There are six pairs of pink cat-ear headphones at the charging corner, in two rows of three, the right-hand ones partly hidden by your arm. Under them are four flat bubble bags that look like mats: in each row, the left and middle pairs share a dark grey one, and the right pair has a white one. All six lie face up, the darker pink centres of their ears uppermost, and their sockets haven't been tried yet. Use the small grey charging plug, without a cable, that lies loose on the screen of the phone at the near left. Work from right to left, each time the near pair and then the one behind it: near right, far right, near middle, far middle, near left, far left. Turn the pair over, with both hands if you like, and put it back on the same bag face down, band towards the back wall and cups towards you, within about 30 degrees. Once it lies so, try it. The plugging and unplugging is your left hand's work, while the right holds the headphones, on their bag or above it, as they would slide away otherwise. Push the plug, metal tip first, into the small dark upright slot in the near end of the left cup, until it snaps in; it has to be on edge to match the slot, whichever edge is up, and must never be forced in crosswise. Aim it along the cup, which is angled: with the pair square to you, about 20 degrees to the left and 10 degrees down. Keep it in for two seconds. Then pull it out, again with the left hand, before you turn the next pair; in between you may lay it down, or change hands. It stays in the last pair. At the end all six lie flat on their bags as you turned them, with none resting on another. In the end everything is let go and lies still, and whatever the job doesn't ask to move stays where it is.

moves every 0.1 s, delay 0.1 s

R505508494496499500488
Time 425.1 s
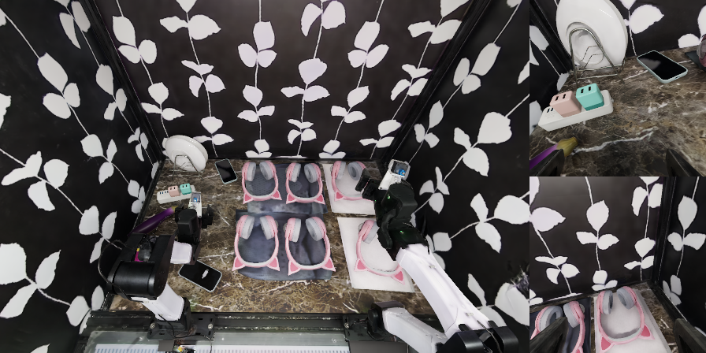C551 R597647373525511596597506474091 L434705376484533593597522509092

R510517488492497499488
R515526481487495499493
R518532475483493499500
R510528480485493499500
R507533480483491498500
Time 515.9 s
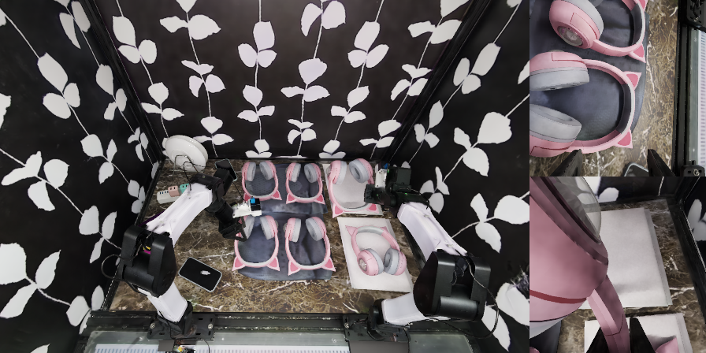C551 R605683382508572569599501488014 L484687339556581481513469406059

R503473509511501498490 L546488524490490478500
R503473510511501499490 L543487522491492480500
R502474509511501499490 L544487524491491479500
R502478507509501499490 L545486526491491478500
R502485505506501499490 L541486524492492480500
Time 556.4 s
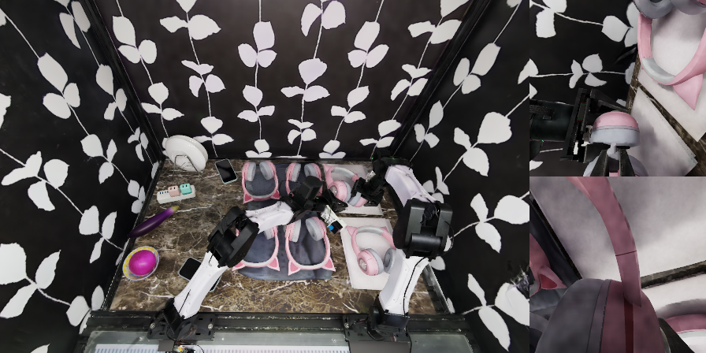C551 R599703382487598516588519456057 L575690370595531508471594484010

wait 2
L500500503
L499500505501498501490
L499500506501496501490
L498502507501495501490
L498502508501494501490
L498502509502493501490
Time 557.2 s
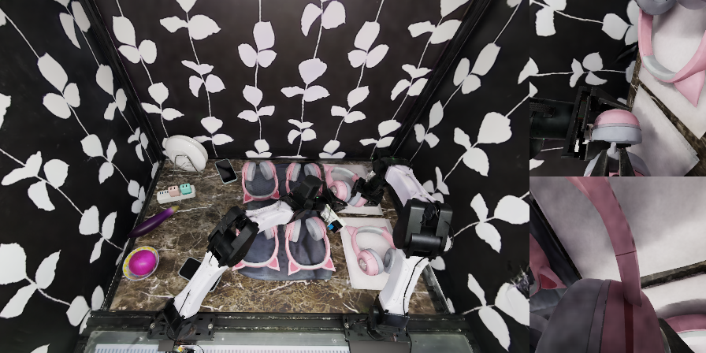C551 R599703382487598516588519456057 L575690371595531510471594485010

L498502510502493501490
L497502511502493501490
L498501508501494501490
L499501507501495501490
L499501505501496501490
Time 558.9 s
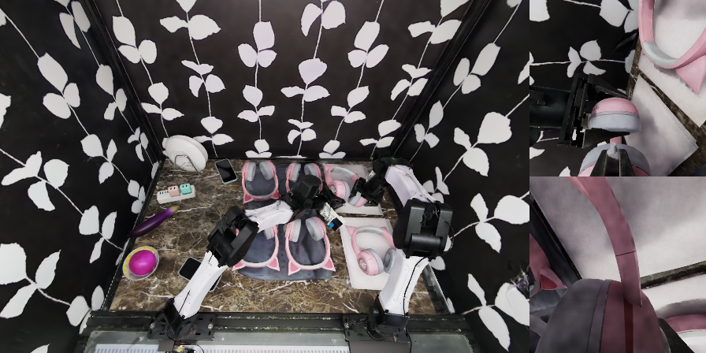C551 R599703383488598517588519456057 L573690375594532515471594484010

R494502484494496502490 L482500525501497501490
R494503481493495502490 L481501527501496501490
R493503480492495502490 L482501527501496502490
R494503479492495502490 L481500527501496502490
R494503481492495502490 L482499524501498501490
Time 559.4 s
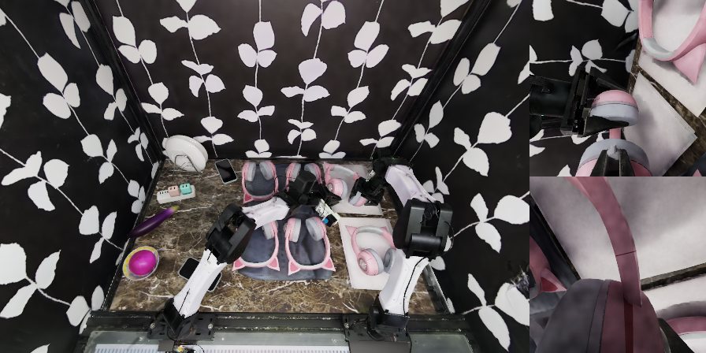C551 R599703383488598518588518456057 L570690377594531512471594484010

R495503480492495502490 L481499524501498501490
R495503480492495501490 L481498525501498501490
R496503480492495501490 L481498525501498501490
R496503481492495501490 L482498525501498501490
R496503481492495502490 L484498523501497501490
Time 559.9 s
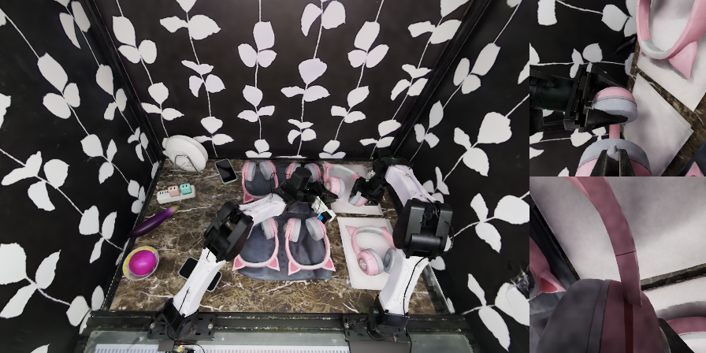C551 R599703383489598518588518456057 L568690379595531507470594484010

R495504481492495502490 L486499522502495501490
R495504480492495502490 L488500521502494501490
R495504480492495502490 L489500521502494501490
R495504480492495502490 L489500521502494501490
R495504480492495502490 L489500521502494501490
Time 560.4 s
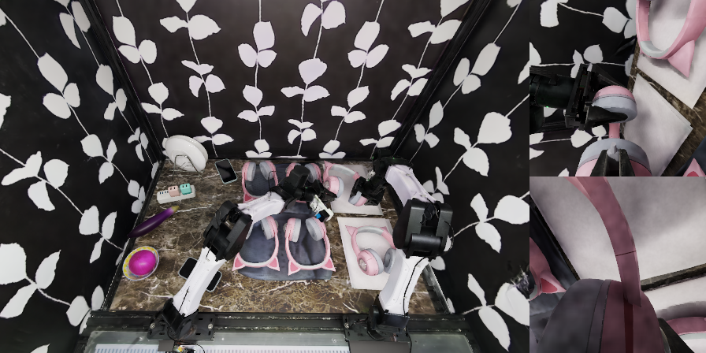C551 R600702383489598518588518456057 L567689379595531506471594484010

R495504481492495502490 L490500520502494501490
R495504481492495502490 L490500520502494501490
R495504481492495502490 L490500520502494501490
R495504481492495502490 L490500520502494502490
R495504481492495502490 L491500520502494502490
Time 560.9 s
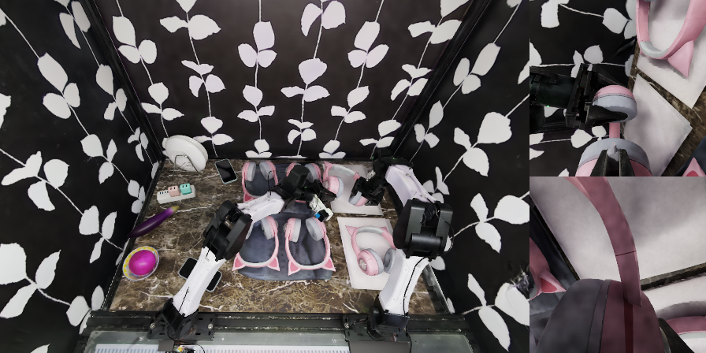C551 R600702383489598517588518456057 L567689379595531505471594484010

R495504481493495502490 L491500520502493501490
R495504481493495502490 L491500520502493501490
R495504481493495502490 L491500520502493501490
R494504481493495502490 L491500520502493501490
R494504481493495502490 L491500520502493501490
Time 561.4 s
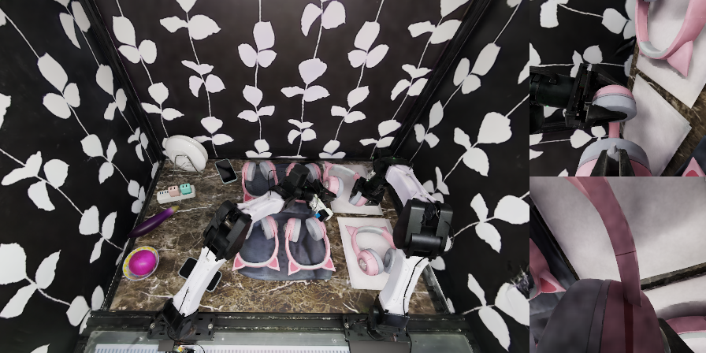C551 R600702383489598517588518456057 L567689379595531505470594484010

R494504481493495502490 L491500520502493501490
R495504481493495502490 L491500520502493501490
R494504481493495502490 L491501520502493501490
R494504481493495502490 L491500520502493501490
R494504481493495502490 L491500520502493501490
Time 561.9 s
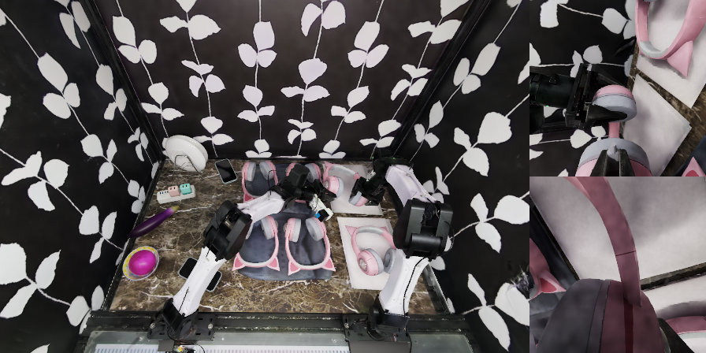C551 R600702383489598517588518456057 L567689379595531505470594484010

R494504481493495502490 L491500520502493501490
R495504481492495502490 L491500520502493501490
R494504481493495502490 L491500520502493501490
R494504481493495502490 L491500520502493501490
R494504481493495502490 L491500520502493501490
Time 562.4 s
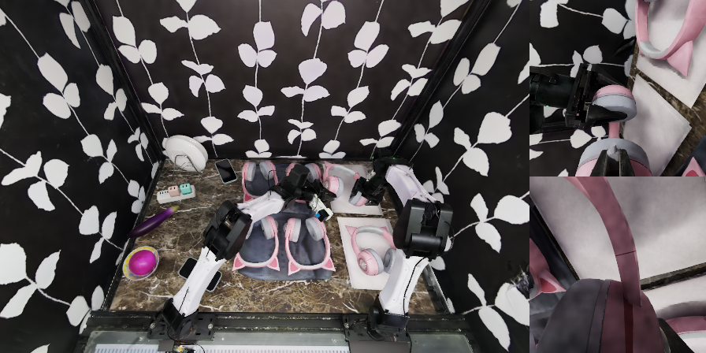C551 R600702383489598517588518456057 L567689379595531505470594484010

R494504481493495502490 L491500520502493501490
R494504481493495502490 L491500520502493501490
R494504481493495502490 L491500520502493501490
R496502490496497502490 L502502510503492501490
R497501498499500502490 L512503500503491501490
R496501498 L522504492503489501490
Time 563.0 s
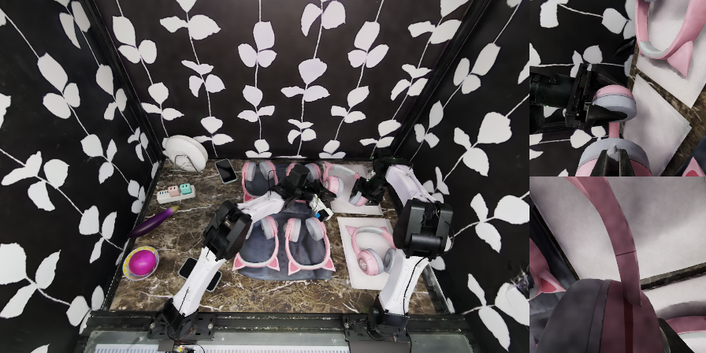C551 R600702383489598517588518456057 L567689379595531505470594484010

R496501498 L528505485503489501490
R496501498 L524503477501494500490
R497501500 L519501470500500499490
R498500502 L516499464498506499490
R498500505 L515497457496509499490
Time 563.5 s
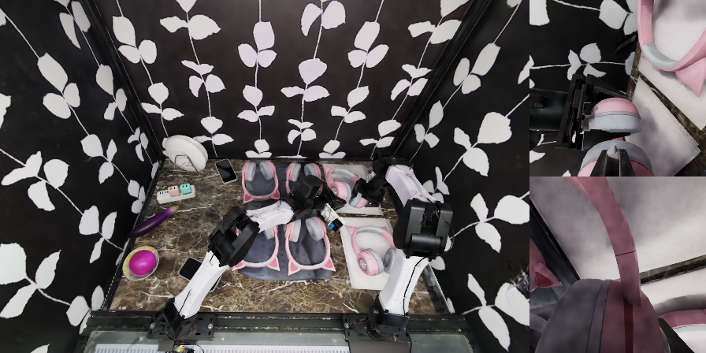C551 R599703381488598514588517456057 L575691373594531515471595486010

R499500507503501501490 L510497463495509500490
R499500507503501501490 L509496464495509501490
R499500507503501501490 L496499461492506504490
R499500507503501501490 L483501457490503507490
R508500513503500498490 L471504453487500509490
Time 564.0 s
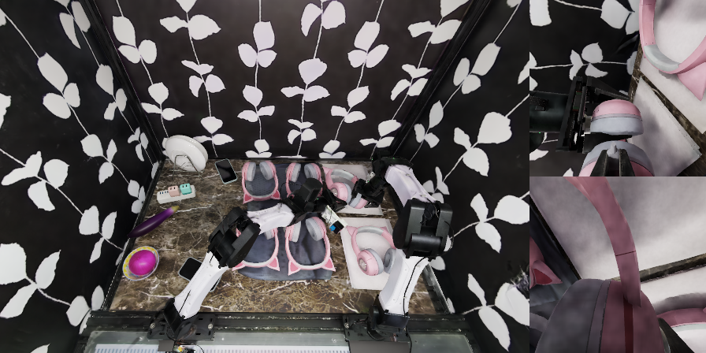C551 R598703380487598513589517457057 L574691372594530517472595486010

R519499520504500494490 L466507453484499511490
R527499519501499491490 L467506462486497510490
R533500517499497488490 L464497470488494509490
R537501515497495486490 L462492473489493508490
R540502512495494484490 L459491473489492508490
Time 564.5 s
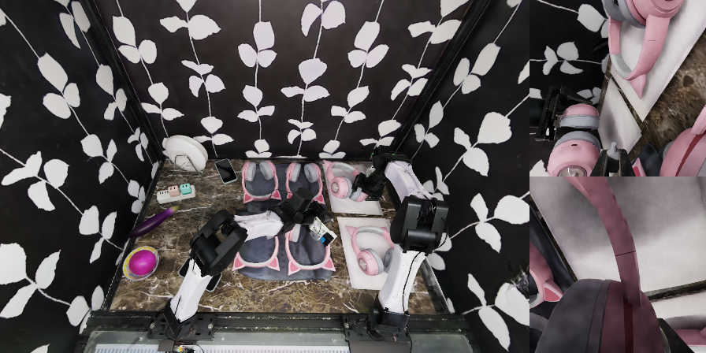C551 R603702391492598520590515460057 L558697359586547518460586469010

R541504509493494484490 L459493474489492508490
R540506506492494483490 L457497474488491509490
R539507504492494484490 L456501475488491509490
R532513499492495486490 L455503475488491509490
R526518495492496488490 L454503474488491509490
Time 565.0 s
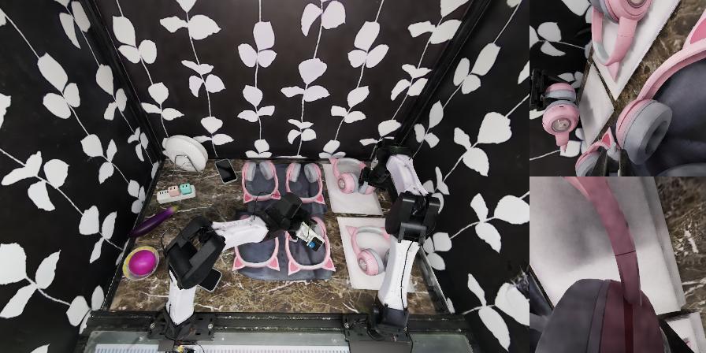C551 R614703400504598520594503465057 L543697353578557524456578456010

R522521493493497490490 L455503474487491510490
R517522494494498492490 L455503473487491510490
R515522494495499493490 L454504472487490510490
R513524493495499494490 L453507471487490510490
R512519492495500495490 L452508471486490510490
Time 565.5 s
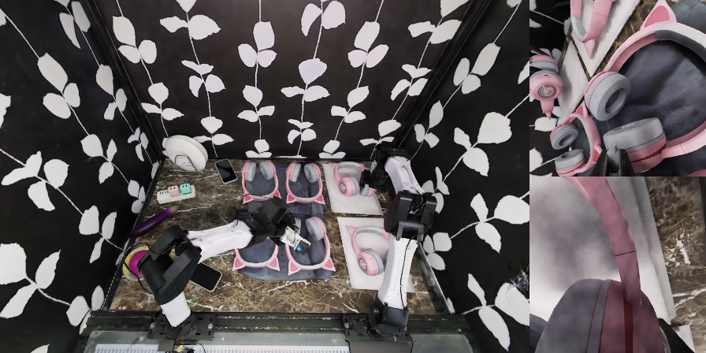C551 R617709400509598517595497468057 L524698347566570528455566440010

R512514493496500495490 L452508471486491510490
R512509493496500495490 L452508471486491511490
R512507492496500496490 L452509469486491511490
R511506491495500496490 L452509469485491511490
R511506491495500496490 L451511468485490511490
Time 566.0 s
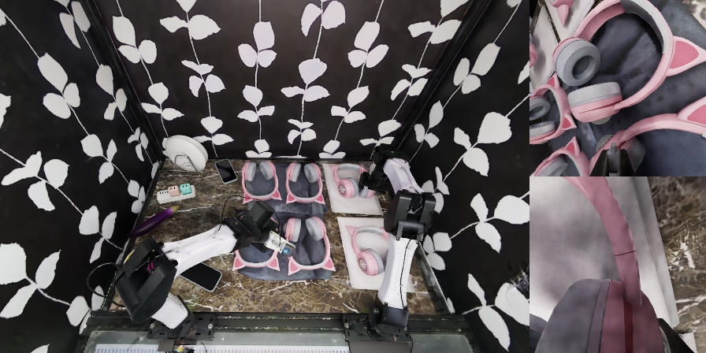C551 R618711401509598518595497469057 L509700342554579529457555428010

R509506491495500496490 L451511468485490511490
R506506492496500497490 L450512466485491511490
R502504493497500499490 L451511466485491511490
R500502495 L451511466485491511490
R499499498 L451511466485491511490
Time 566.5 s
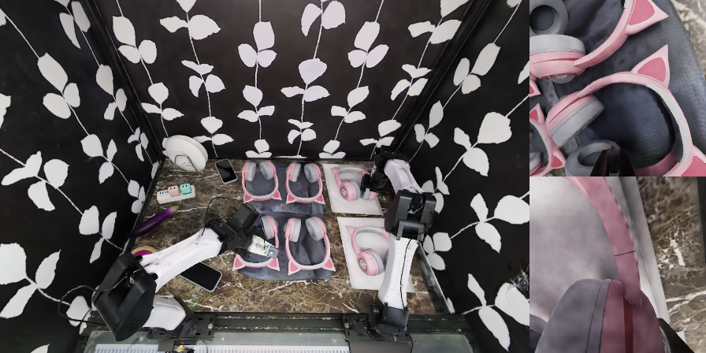C551 R620713399513598514595492469057 L491702336539588526463541416010

L451511465485491511490
L451511464484491511490
L452511464484491511490
R500498501 L452511464484491510490
R500498501 L452511463484491510490
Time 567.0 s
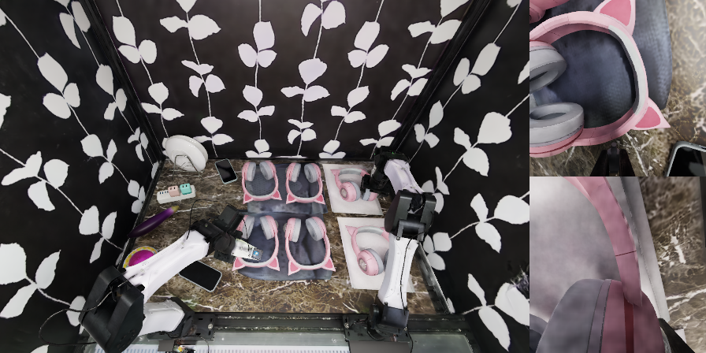C551 R620713398513598513595492469057 L472705330522596519474525407010

R500498501 L452510462484491510490
R500498501 L455509462485492510490
R499498501 L455510462484493510490
R499498501 L457510462485494510490
R500498501 L464510465486496508490
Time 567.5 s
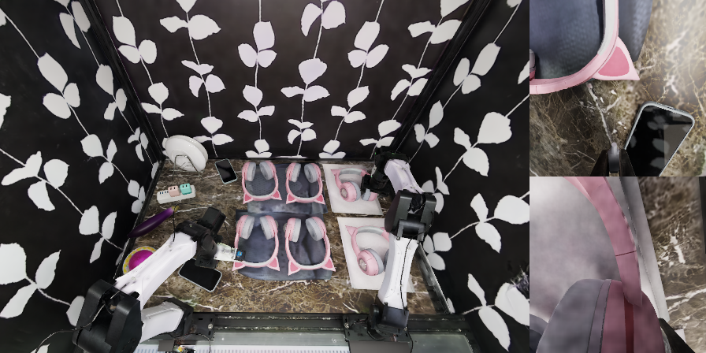C551 R621713398513598513595492469057 L456707325509599512488513402010

R500498501 L476514468488499506490
L485518472490501503490
L491520476491502502490
L494518480493502500490
L499511485494502499490
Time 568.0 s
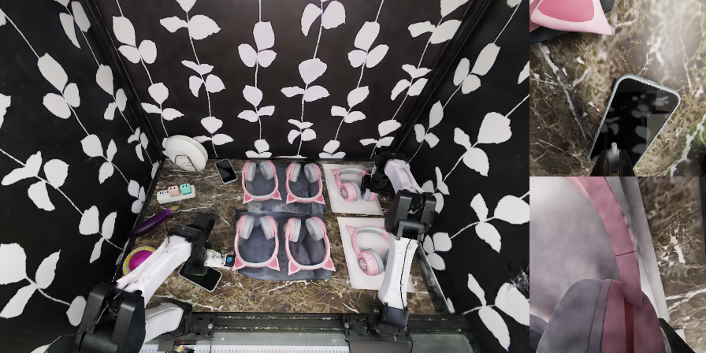C551 R621713398513598513595492469058 L446713319501600503493503400010

L501510486495503499490
L502509486495503499490
L502511485495503499490
L502512485494503498490
L503512485495503498490
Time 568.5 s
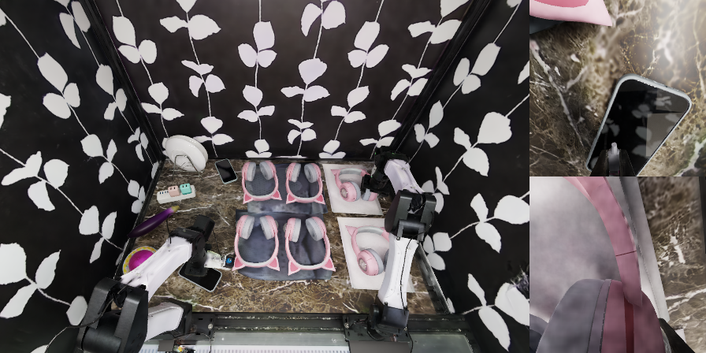C551 R621713398513598513595492469058 L446716320500600504494504400010

L503511485495503498490
L503507485495503498490
L504504485495503498490
L503503485494502498490
L503503484494502498490
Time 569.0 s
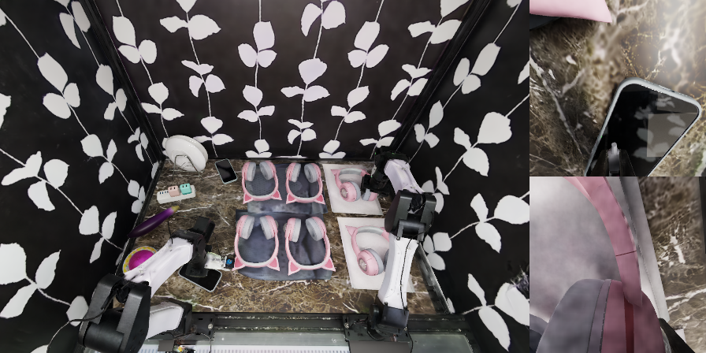C551 R621713398513598513595492469058 L446718320500600505493505400010

L503503483494502498490
L503503483494502498490
L503502484494502498490
L503500488495502498490
L503499492497501498490
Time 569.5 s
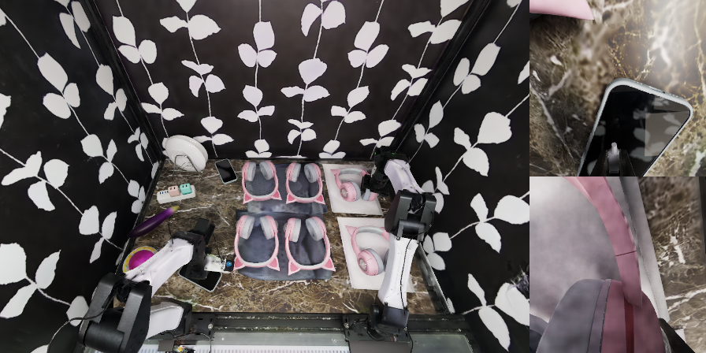C551 R621713398513598513595492469058 L445720317500600501493501400010

L503499495
L502499498
hold
hold
hold
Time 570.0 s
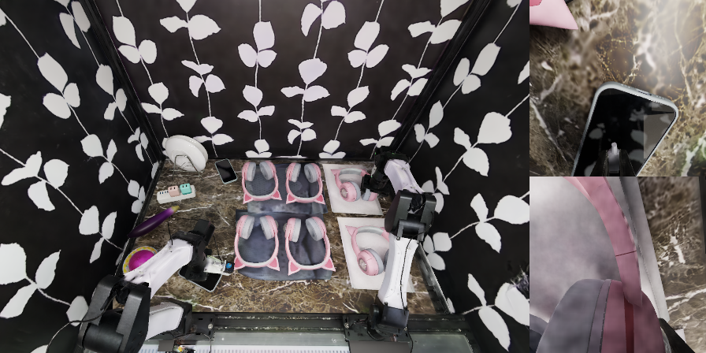C551 R621713398513598513595492469058 L446719316502600499492499400010

hold
R500504501 L500503501
R500508501 L500506501
R500512500 L500509501
R499516499 L500510502
R499517497 L500507503
R499515498 L500504504
R499512498 L501502505
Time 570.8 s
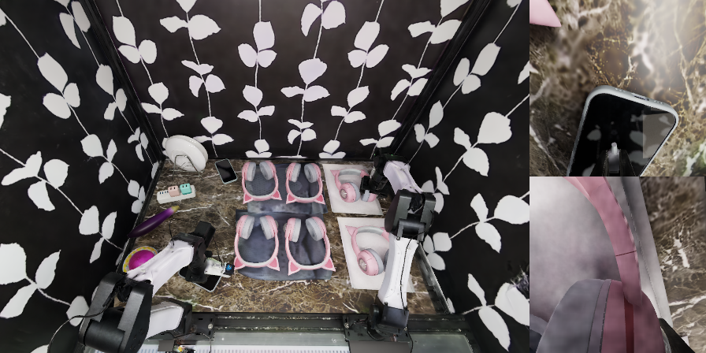C551 R621715399513598514595492469058 L446721315502600498492498400010

R499510497 L500502504
R499508497498500500514 L500502504501500500518
R499508497498500500512 L500502503501500500518
R499507496498500500511 L500502502501500500515
R499507496
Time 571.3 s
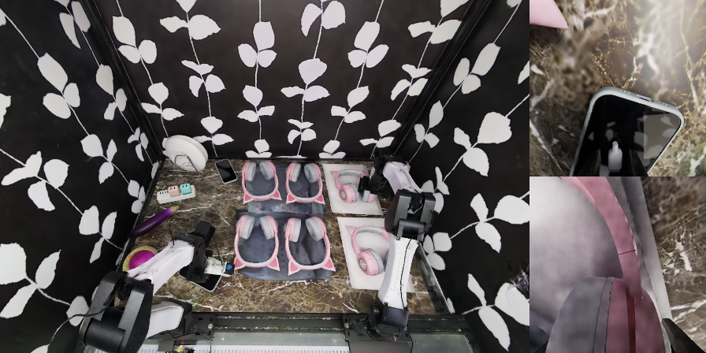C551 R621716399513598515595492468069 L446722316502600499492499400027

R498508495
R498506495
R497496494 L500487501
R497485493 L499473501
R496471491 L505456501
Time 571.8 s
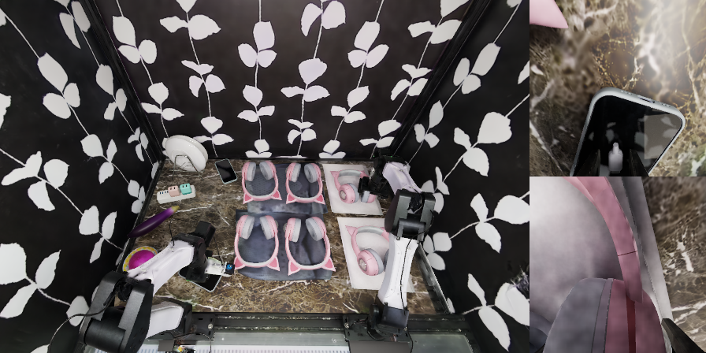C551 R621717399513598515595492469069 L446721315502600499492499400027

R495457490 L511443502501500499500
R495452492 L524457497500499497500
R495452494 L533475491499496495500
R494459493 L539491488497495494500
R495473493 L543494494499493493510
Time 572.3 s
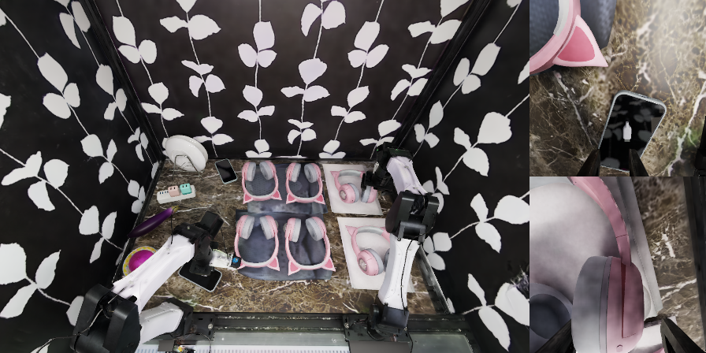C551 R620705397513598514595492469069 L455707317506600503488503401027

R495484492 L546494501501491492510
R496489494 L548493505503491491506
R497489497 L550492508505490489500
R498489498 L552492510505491489500
R498489499 L553492510505491488500
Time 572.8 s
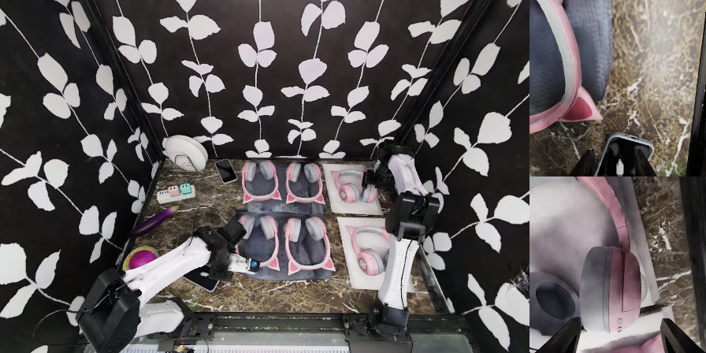C551 R619703396512599512595492469069 L472708314512599502491503400037

R498489500 L554492511505491488500
R499490501 L555491511505491488500
R500494501 L555491511505492488500
L557490511505492487500
R501502500 L556491511505492487500
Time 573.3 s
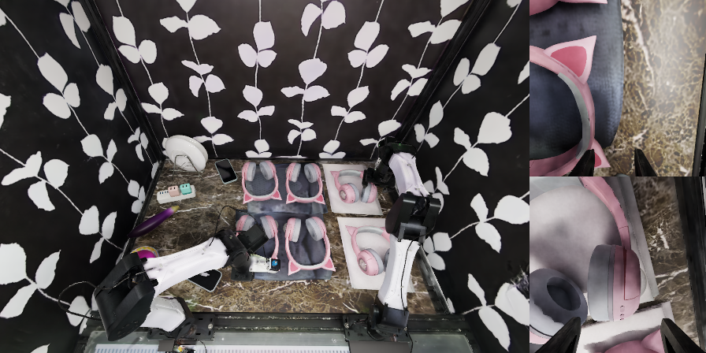C551 R619699396512598514595492468069 L490709314521598506495507400037

R501503500 L556490511506493487500
R501502500 L557490511506493487500
R501502500 L558489512506493487500
R501502500 L557489513506493488500
R501502500 L557488514507493488500
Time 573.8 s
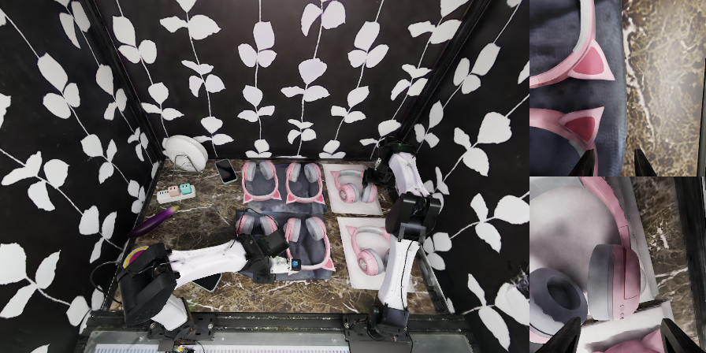C551 R619699396512598514595492468069 L507710314530595508499509400037

R501502500 L553488513507493488500
R501502500 L547488512507493489500
R501502500 L539488512506493490500
R501502500 L534488512505494491500
R501502500 L530488512505495492500
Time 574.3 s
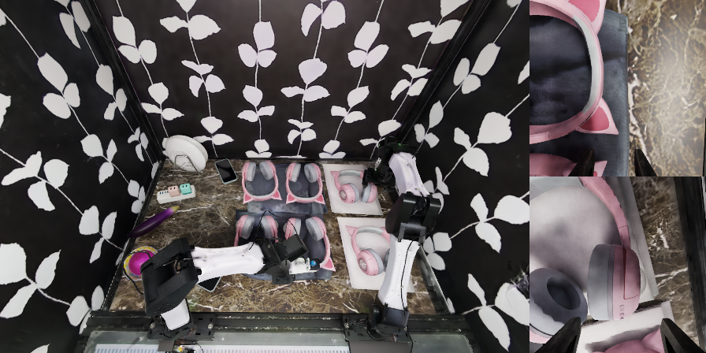C551 R619699396513598514595492468069 L523710314538592512503512401037

R501502500 L528489511505495493500
R500502500 L525489510505496493500
R500502500 L523489510505496494500
R500502501 L521489510505496494500
R500502500 L522489510504496494500
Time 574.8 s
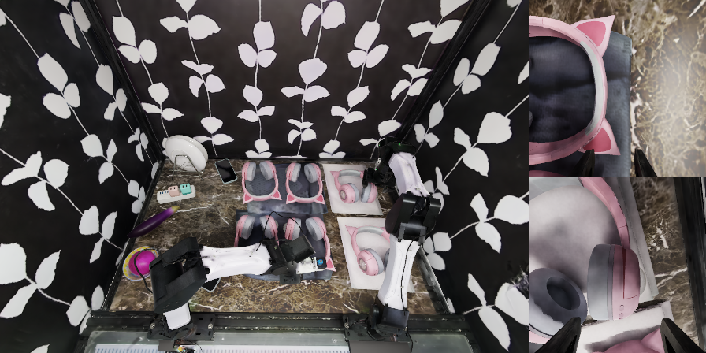C551 R619699396513598514595492468069 L528710315540590514505513401037

L521489509504497494500
R500502501 L519489509504497494500
L516489508504497495500
L514489508504497495500
L513490508504497495500
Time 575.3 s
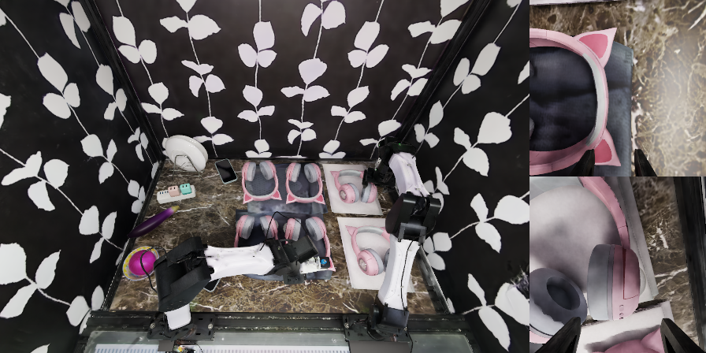C551 R619699396513598514595492468069 L531710315542590514506513401037

L512490509504497496500
L512490509504497496500
R500502500 L510491507503498496500
R500503500 L506494505502499497500
R500503500 L502498502
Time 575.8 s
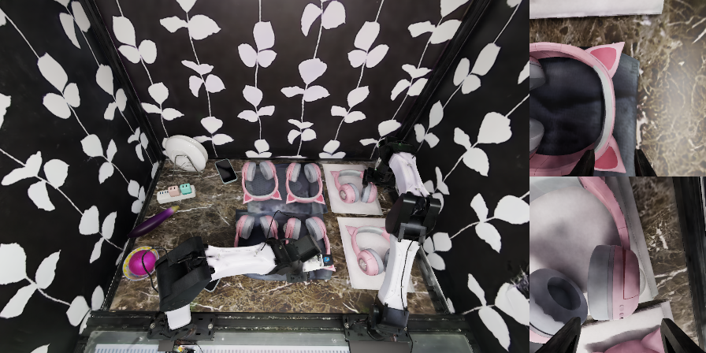C551 R619699396513598514595492468069 L534708317545588518509516402037

R500503500
R500503500
R500502500
R500502500
hold
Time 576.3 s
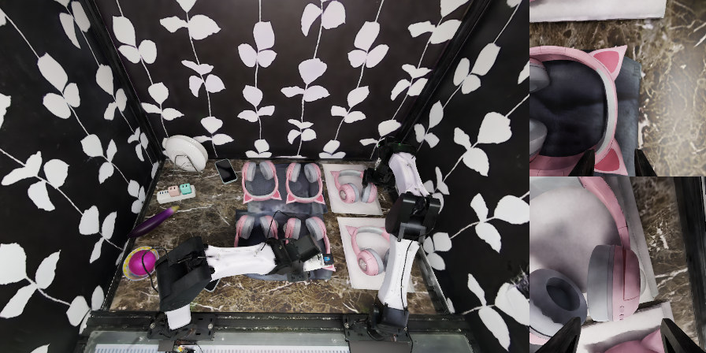C551 R619700396513598513595492468069 L534708317545587518509516402037

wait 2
L507506503501499500500
L514513507
L518521509
L517525508
L514522507
